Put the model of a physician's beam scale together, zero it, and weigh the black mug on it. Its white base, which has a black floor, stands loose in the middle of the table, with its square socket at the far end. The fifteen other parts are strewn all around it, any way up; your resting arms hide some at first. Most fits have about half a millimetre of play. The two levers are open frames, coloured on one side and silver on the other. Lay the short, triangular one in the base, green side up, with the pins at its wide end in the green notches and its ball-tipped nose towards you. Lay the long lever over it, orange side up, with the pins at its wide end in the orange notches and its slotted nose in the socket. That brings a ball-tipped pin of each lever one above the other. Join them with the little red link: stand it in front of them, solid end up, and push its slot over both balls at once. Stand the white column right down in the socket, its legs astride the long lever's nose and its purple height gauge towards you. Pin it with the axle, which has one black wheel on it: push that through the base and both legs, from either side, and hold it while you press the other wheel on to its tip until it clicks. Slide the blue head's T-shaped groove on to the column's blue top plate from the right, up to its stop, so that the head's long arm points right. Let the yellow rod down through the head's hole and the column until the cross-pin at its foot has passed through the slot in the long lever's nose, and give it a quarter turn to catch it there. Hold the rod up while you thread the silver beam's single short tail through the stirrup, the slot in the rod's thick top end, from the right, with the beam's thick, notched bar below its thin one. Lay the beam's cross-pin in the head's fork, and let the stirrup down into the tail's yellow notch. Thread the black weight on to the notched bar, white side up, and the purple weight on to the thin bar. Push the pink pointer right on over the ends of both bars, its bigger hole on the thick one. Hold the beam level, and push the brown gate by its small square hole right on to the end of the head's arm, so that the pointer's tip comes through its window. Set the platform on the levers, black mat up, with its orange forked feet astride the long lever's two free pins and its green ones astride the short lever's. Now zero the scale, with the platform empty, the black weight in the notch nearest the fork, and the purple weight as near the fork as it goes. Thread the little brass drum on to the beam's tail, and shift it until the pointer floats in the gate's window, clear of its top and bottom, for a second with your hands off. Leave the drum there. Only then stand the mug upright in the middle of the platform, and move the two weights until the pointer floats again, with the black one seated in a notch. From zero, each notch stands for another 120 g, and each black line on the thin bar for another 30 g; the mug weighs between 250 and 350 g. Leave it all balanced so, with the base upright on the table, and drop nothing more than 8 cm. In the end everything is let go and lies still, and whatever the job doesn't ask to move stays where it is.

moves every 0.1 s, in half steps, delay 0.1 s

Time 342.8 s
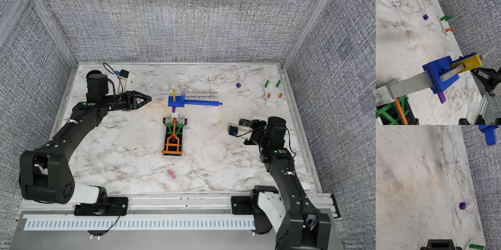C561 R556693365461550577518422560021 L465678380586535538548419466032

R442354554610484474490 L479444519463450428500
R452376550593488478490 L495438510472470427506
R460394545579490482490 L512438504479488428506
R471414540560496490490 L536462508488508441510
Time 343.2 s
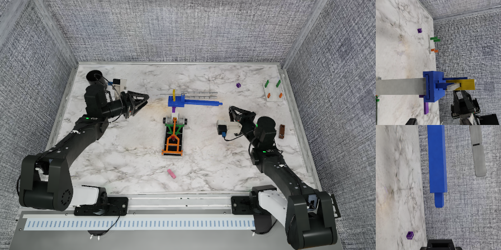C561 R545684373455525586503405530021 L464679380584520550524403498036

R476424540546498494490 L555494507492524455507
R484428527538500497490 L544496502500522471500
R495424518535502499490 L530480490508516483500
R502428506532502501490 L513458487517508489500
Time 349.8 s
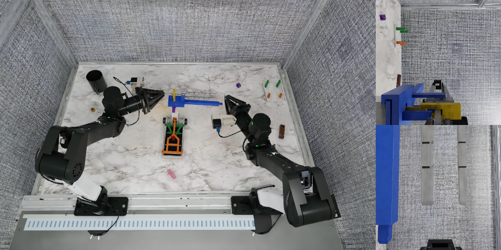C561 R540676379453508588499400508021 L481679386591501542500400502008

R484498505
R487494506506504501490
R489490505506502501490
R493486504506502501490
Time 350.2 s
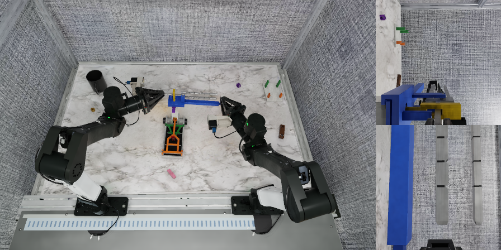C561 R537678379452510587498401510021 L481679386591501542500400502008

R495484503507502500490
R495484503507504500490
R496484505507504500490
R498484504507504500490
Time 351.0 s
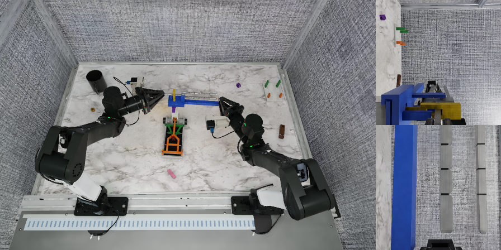C561 R535679379453510588499401510021 L481679386591501542500400502008

R497486502
R498488504
R498488504
R498488504
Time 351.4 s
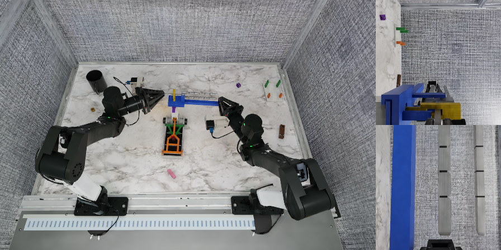C561 R535678379453509588499400510021 L481679386591501542500400502008

R497488502
R497488502
R497492502
R498494504
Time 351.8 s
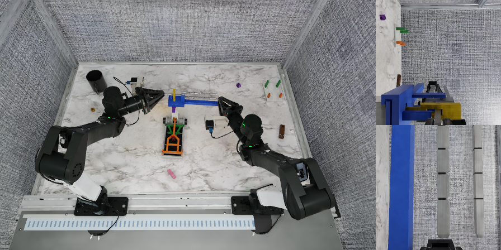C561 R535678379453509588499400509021 L481679386591501542500400502008

R499494503
R499492503
R499492503
R498492501
R498492501
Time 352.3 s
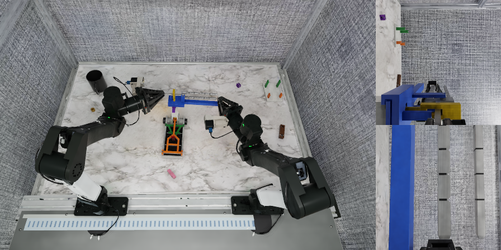C561 R534678379453508588499400509021 L481679386591501542500400502008

R498494501
R501494502
R501496502
hold
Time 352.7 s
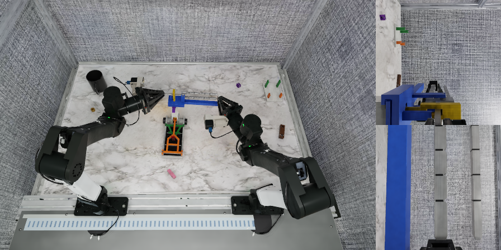C561 R534678380454508588499400508021 L481679386591501542500400502008

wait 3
R500500500
hold
R498500501502498499490
R498498501
hold
R496498498
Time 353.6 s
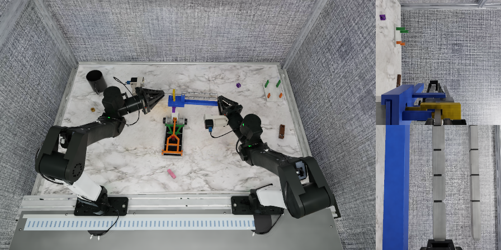C561 R534677380453507588499400508021 L481679386591501542500400502008

hold
R499500498500498500490
hold
R497500499500496500490
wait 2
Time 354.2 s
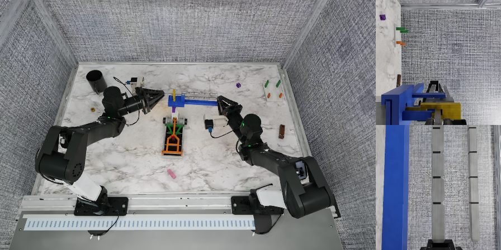C561 R534677380452507588499400507021 L481679386591501542500400502008

hold
hold
R501500502
hold
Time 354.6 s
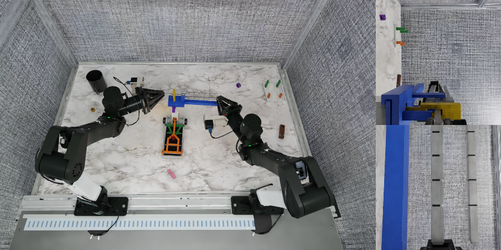C561 R533677380451507587499400507021 L481679386591501542500400502008

R498500501
hold
R497500502
R496502500
R496502500
R497502499
R496502500
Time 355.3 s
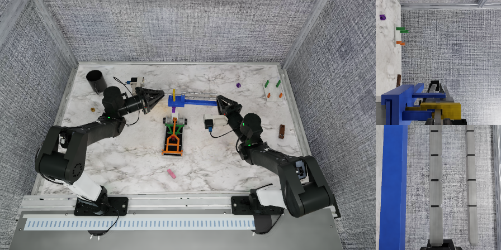C561 R533677380451507587499400507021 L481679386591501542500400502008

R494502499
R494502499
R494500499
R493500500
R493500500
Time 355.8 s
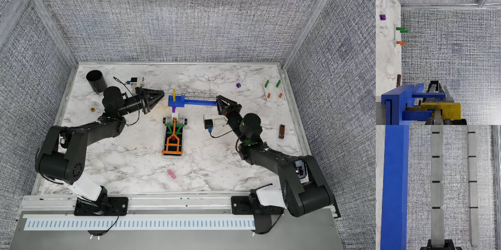C561 R533677380451507587499400507021 L481679386591501542500400502008

R493500500
R493500500
R491498501
R490498499
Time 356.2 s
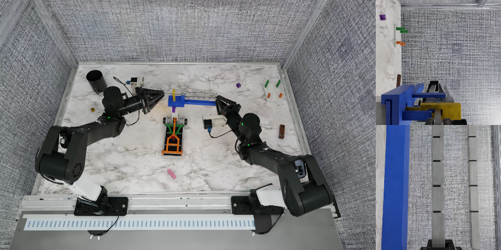C561 R532677380451507587499400508021 L481679386591501542500400503008

R491498501
R493500500
R491500501
R491500501
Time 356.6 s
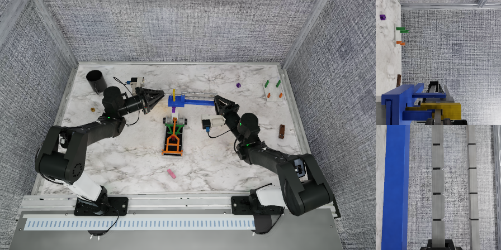C561 R531677380451507587499400508021 L481679385591501542500400503008

R494500502
hold
hold
hold
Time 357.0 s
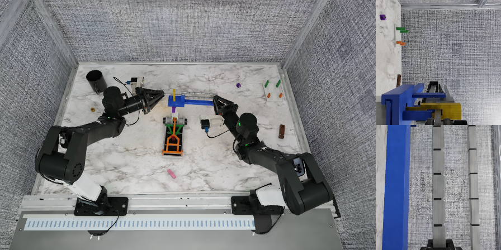C561 R530677380451507587499400508021 L481679385591501542500400503008

hold
hold
hold
hold
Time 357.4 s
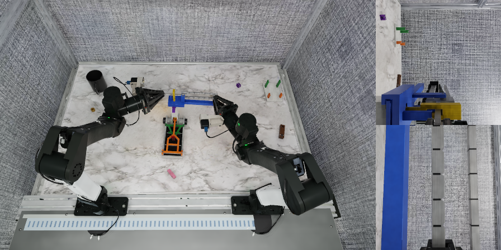C561 R530677380452507587499400507021 L481679385591501542500400503008

R496498500
R488498500
R488500500
R487500501
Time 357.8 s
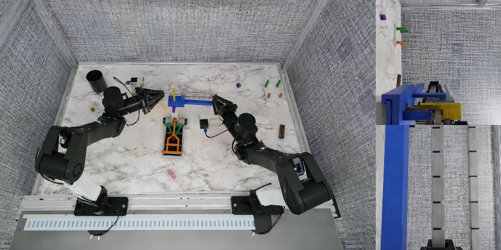C561 R529677380452507587499400507021 L480679385591501542500400503008

R487500501
R489498502
R488498500
R487498501
